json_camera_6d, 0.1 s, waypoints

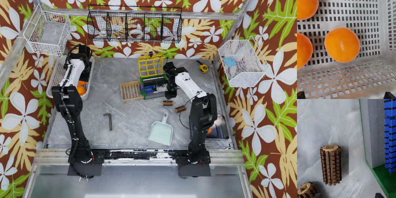R 125 -32 1022, -8 39 92, -3 -92 39, 54. L -418 -163 1044, -37 16 91, 10 -97 22, 85. Camera 981, 2 -49 -87
{"right": {"position": [0.125, -0.032, 1.022], "rotation": [-0.996, -0.008, -0.089, -0.027, -0.919, 0.392], "gripper": 0.054}, "left": {"position": [-0.418, -0.163, 1.044], "rotation": [-0.923, -0.175, -0.342, 0.104, -0.971, 0.215], "gripper": 0.085}}

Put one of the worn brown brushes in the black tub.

{"right": {"position": [0.135, -0.016, 1.023], "rotation": [-1.000, 0.000, -0.029, -0.014, -0.881, 0.473], "gripper": 0.055}, "left": {"position": [-0.429, -0.167, 1.050], "rotation": [-0.929, -0.159, -0.335, 0.092, -0.974, 0.209], "gripper": 0.086}}
